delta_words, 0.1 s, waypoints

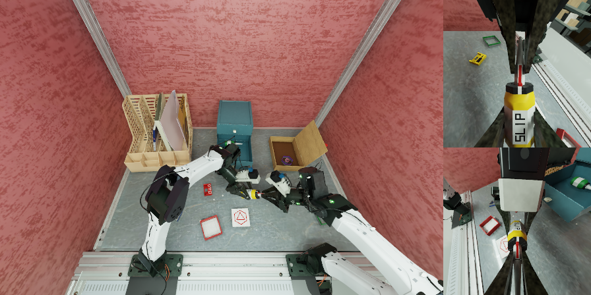R 177 626 264, -78 55 29, 44 17 88, 13. L 120 665 284, 69 53 -50, -45 -22 -86, 38. Camera 799, 1 78 63, 100 -1 0

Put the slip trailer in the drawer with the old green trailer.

R left 3 up 1 away 1 tipnear 6 cw 3 tipleft 3 close 13 L right 3 up 4 near 2 tipright 2 close 38
